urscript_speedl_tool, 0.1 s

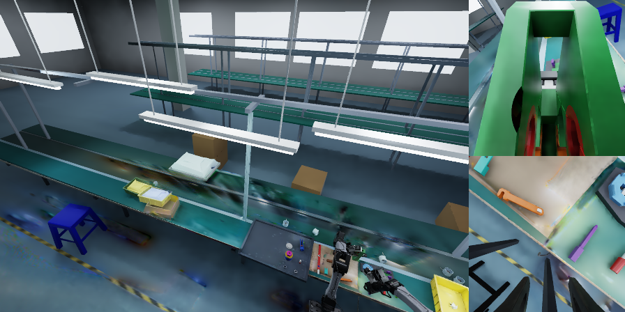R 947 1619 804, -8 91 42, 97 -2 24, 46. L 970 1589 1041, 90 40 -19, -33 31 -89, 27. Camera 1754, 0 54 84, 100 0 0

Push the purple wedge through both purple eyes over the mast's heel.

speedl(in_tool([-0.079, 0.017, 0.044, -0.34, 0.16, 0.57]), a=5) # right
rq_move(129) # right
speedl(in_tool([0.000, 0.000, 0.000, 0.00, 0.00, 0.00]), a=5) # left
rq_move(255) # left
